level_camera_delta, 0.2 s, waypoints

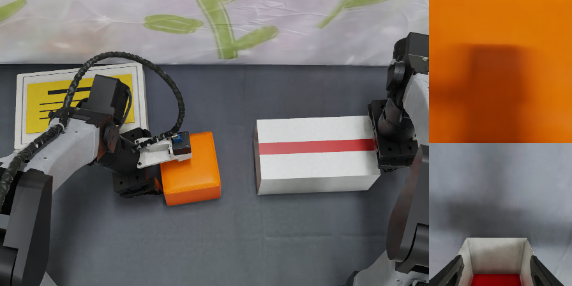R 298 881 359, 8 100 -1, 4 -1 -100, 74. L -106 923 326, 44 90 2, 15 -5 -99, 64. Camera 954, 0 92 39, 100 0 0

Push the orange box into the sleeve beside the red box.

R500500500500500500501 L520492521505510494501
